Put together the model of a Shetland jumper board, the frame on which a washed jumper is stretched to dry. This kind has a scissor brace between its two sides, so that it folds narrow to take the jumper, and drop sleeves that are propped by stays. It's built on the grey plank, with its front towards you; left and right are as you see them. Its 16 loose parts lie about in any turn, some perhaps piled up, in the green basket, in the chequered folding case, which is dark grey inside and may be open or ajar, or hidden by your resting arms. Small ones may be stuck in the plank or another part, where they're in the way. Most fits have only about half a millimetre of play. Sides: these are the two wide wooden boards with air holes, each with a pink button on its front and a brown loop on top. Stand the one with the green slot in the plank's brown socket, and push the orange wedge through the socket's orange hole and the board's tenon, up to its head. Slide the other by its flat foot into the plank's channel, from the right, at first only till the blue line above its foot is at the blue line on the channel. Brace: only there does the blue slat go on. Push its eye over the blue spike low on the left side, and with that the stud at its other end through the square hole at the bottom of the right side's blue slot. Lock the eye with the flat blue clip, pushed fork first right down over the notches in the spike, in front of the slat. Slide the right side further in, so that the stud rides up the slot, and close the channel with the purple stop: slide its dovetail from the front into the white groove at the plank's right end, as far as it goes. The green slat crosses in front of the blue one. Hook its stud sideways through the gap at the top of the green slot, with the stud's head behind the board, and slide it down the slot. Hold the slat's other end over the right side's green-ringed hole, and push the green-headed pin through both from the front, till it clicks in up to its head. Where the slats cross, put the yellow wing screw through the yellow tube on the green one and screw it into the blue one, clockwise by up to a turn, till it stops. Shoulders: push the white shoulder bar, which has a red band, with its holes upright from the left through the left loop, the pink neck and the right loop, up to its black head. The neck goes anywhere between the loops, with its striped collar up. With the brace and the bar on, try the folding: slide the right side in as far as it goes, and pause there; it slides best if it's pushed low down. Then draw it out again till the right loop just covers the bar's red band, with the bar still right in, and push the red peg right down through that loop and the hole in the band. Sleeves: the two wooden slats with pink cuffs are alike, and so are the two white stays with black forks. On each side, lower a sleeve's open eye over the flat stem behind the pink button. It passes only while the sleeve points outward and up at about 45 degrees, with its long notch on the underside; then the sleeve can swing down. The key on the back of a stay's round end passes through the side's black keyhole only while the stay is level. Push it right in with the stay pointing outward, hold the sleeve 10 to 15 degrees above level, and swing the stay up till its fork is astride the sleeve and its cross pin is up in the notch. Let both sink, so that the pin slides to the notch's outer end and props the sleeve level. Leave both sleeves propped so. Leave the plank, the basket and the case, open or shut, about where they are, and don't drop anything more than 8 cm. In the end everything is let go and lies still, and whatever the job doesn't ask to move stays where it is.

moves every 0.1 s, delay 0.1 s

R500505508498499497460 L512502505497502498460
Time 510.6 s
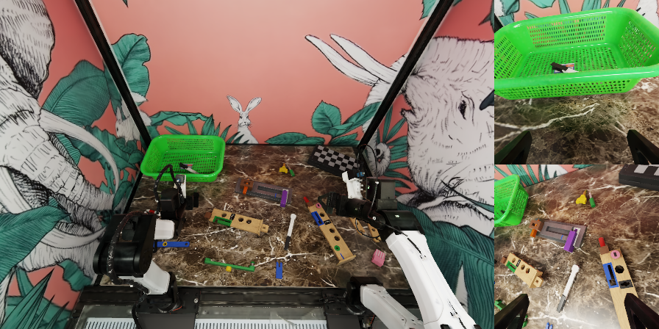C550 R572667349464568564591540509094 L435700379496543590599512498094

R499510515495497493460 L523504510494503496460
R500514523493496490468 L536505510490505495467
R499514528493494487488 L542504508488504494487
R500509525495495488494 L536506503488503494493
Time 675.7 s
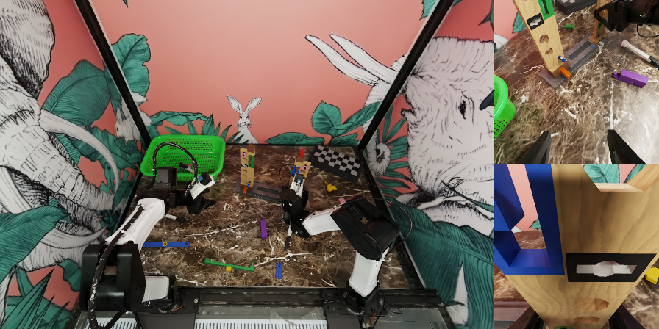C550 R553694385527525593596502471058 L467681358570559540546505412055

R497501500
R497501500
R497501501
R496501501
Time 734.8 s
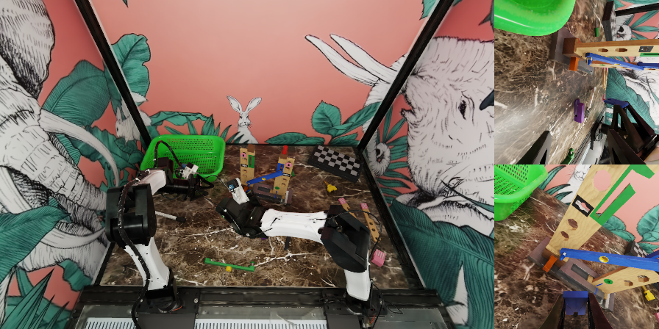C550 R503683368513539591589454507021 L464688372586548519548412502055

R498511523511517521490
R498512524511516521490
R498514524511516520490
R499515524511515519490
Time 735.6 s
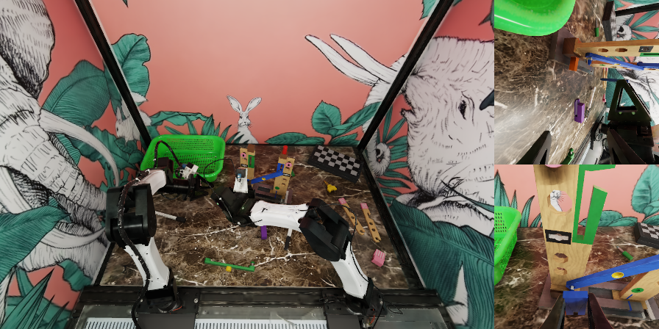C550 R501684382524529593597494477021 L464688372586548519548412502055

R502517514504506505490
R502518512503505503490
R502518511502504502490
R502518509502503501490
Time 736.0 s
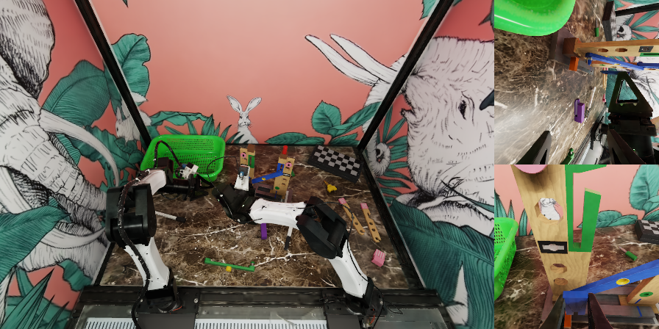C550 R501684385526527593596501473021 L464688372586548519548412502055

R502518510
R503519511
R502519510
R501519507
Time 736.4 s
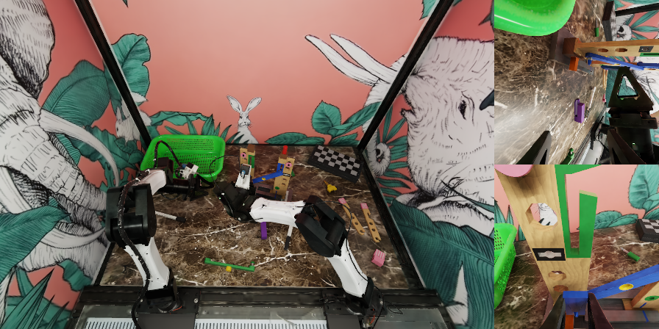C550 R502684388527526593596504471021 L464688372586548519548412502055

R500518504
R499518502
R499519502499501497490
R499519502498501497490
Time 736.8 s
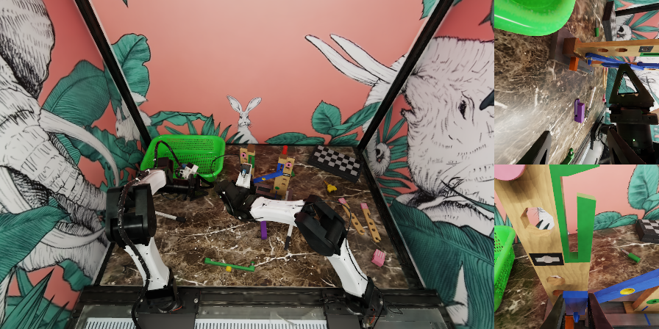C550 R502684389527525593596505471021 L464688372586548519548412502055

R500517501498501497490
R501511500
R502503500
hold
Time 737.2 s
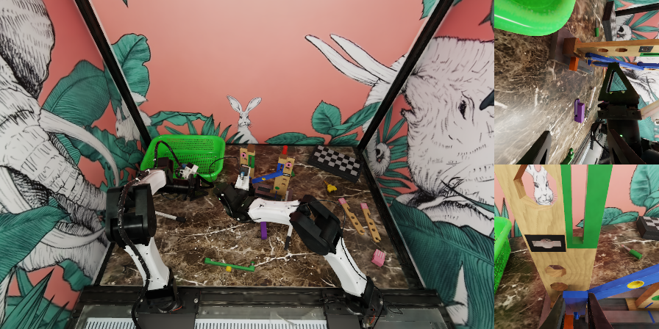C550 R502689389527526593596502471021 L464688372586548519548412502055

hold
hold
hold
hold
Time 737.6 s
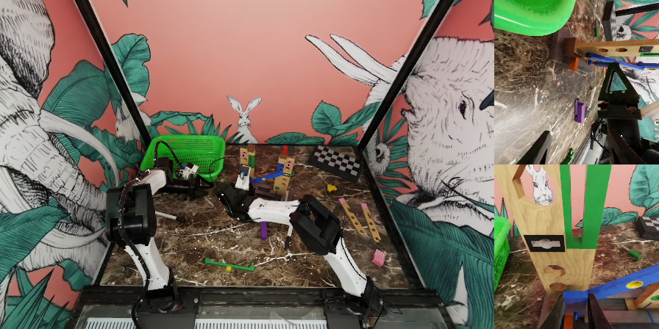C550 R502689389528526592596501471021 L464688372586548519548412502055

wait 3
R500500501
R501501502
R501501503
R501502504
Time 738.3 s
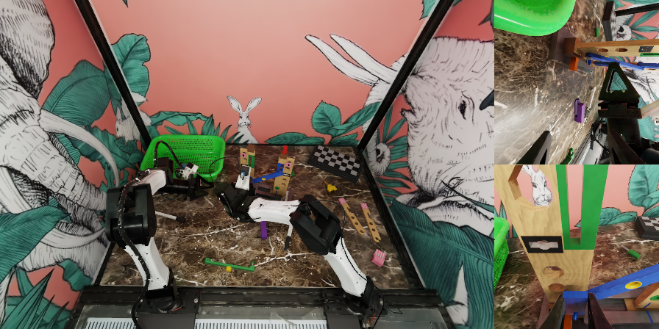C550 R503689389529526592595501470021 L464688372586548519548412502055

R500502505500499501490
R499502505
R498503505
R497504505
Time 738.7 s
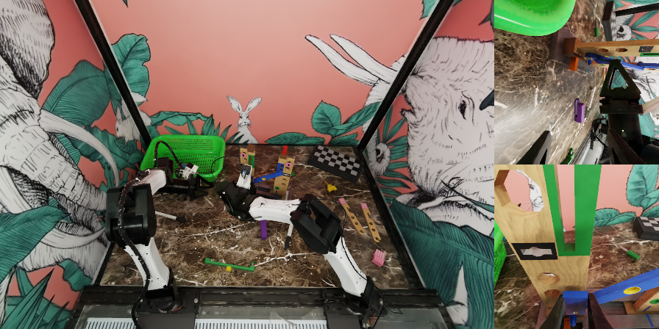C550 R504689390529526592595502469021 L464688372586548519548412502055

R496506504
R496506503499497500490
R495505502499497500490
R495504501499497500490
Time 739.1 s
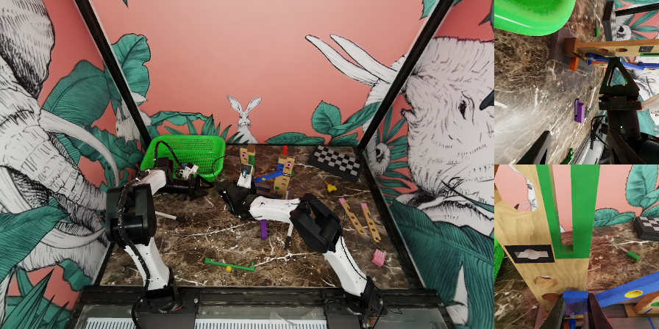C550 R504689391530525592595502468021 L464688372586548519548412502055

R495505501499497500490
R495505501499497500490
R495505501499497500490
R496504501
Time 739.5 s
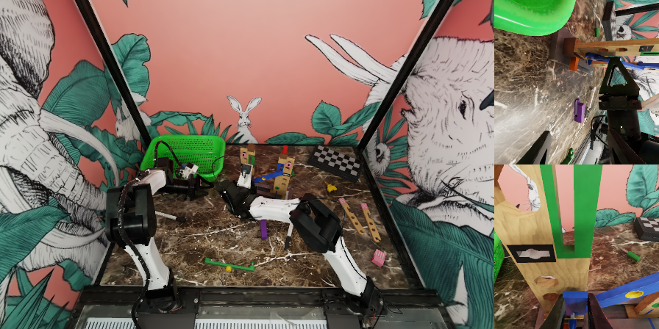C550 R504689392530525592595502469021 L464688372586548519548412502055

R497504500
R499503500
R500503499
R501503499
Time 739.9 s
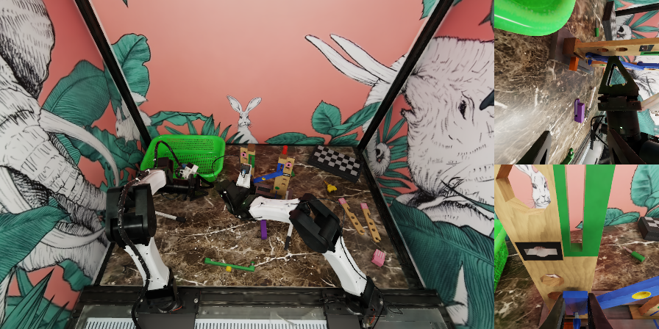C550 R503689392527526593596503471021 L464688372586548519548412502055

R502503499
R502503499
R502503499
R501502499
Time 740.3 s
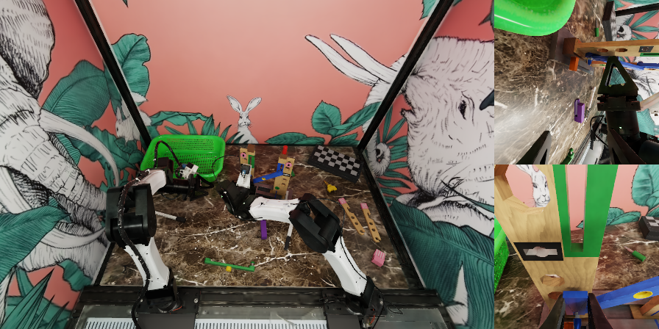C550 R503690392527526593596503471021 L464688372586548519548412502055

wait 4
R501501499
R501501499
R501502499
R502502499
R501503499
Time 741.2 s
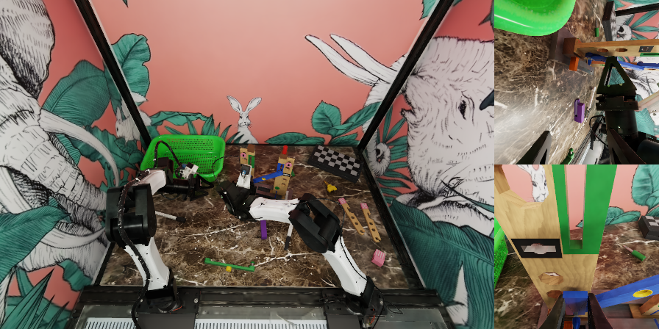C550 R503691392527526593596502471021 L464688372586548519548412502055

R501503499
hold
R500501500
R500502500
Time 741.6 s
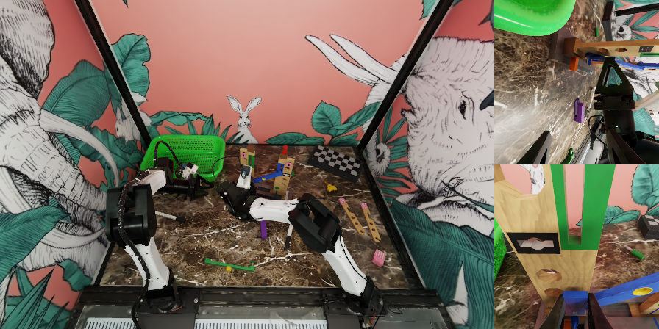C550 R503692392527527592596501471021 L464688372586548519548412502055

R500504500
R500503500
hold
hold
hold
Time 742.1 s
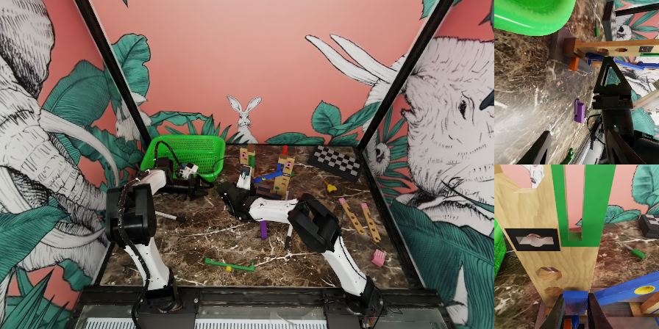C550 R503692392527526593596502471021 L464688372586548519548412502055

R500503500
R500504501
R500506501
R500505501
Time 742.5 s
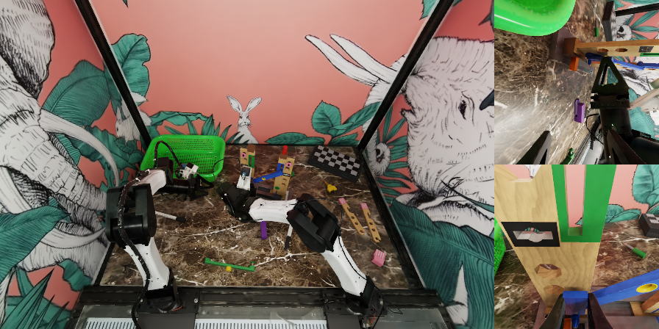C550 R503694392527527592596501471021 L464688372586548519548412502055

R500503501
R500501501
R500501501
R500502500
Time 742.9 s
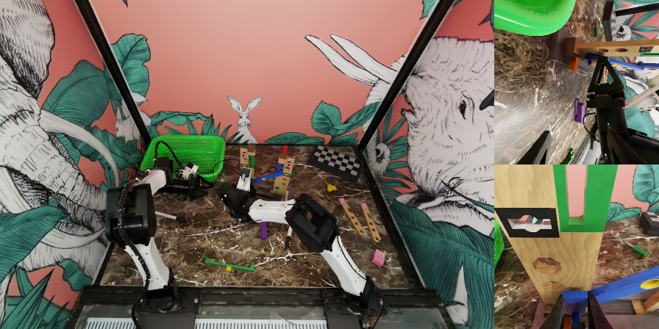C550 R503695392527526592596501471021 L464688372586548519548412502055

R500503500
R500504500
R500504500
R500503500
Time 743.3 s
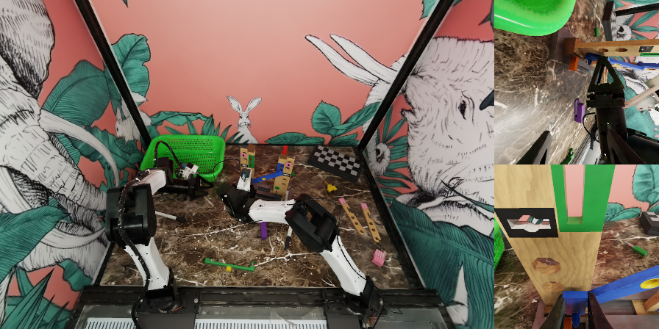C550 R503695392527526593596502471021 L464688372586548519548412502055

R500503500
R500503500
R500504500
R500503500
R500503500
R500503500
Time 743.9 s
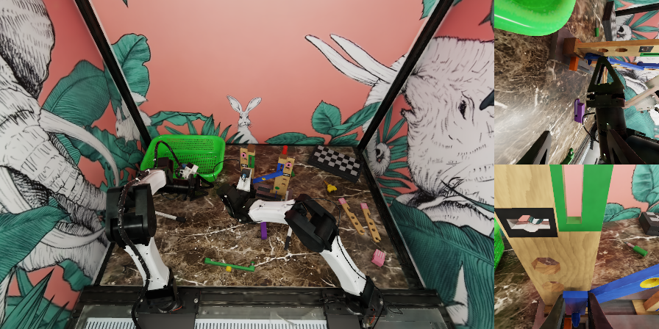C550 R503695392528525593596503471021 L464688372586548519548412502055

R500503500
R500503500
R500503500
R500503500
R500503500
R500502500
R500500500500500500490
R500500500500500500514
R500500500500500500510
R500500500500500500509
R500494501
R499486501502501502500
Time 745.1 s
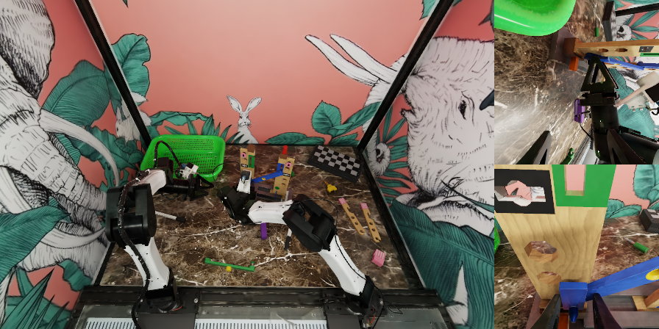C550 R504699391528527592596500471031 L464688372586548519548412502055

R499485502502501503500
R495483491502500503500
R491479481502500503500
R490476470502500503500
